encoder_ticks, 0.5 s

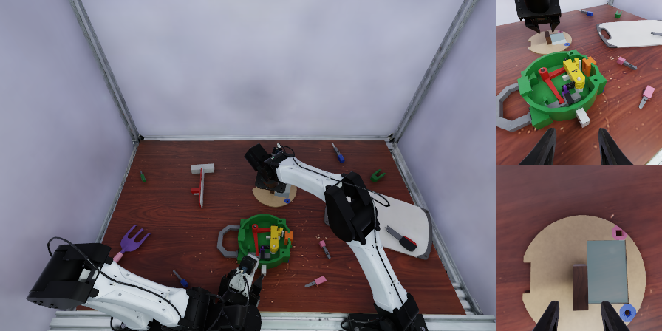R joints 38 135 112 -48 24 49, 457 -20 59, 48 -12 -87, -25 -97 0, 37. L joints -96 67 21 -4 -56 -45, 113 51 107, 78 -45 -44, -50 -87 0, 43. Camera -155 47 862, 66 2 -75, 1 -100 -2
2483,3585,3328,1502,2319,2603,37,958,2815,2287,2002,1414,1538,43

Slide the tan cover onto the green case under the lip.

2467,3622,3333,1540,2314,2587,31,958,2815,2287,2002,1414,1538,43
